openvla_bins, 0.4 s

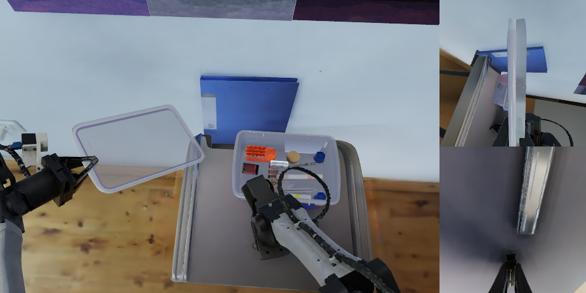R 112 236 883, 0 46 89, 20 87 -45, 9. L -260 33 727, 64 -41 65, 38 -56 -73, 9. Camera 919, -2 -43 -90

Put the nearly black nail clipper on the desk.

128 128 129 127 129 128 0 130 128 129 128 129 129 0
